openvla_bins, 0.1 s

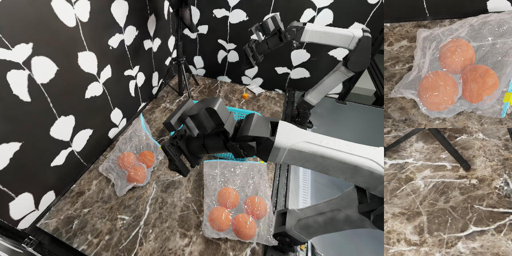R 266 -303 959, -66 19 73, 49 -62 61, 74. L -37 88 548, -72 16 67, 46 -61 64, 68. Camera 677, 0 -71 -70

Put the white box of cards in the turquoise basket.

136 131 136 125 134 131 255 127 133 130 128 128 137 206
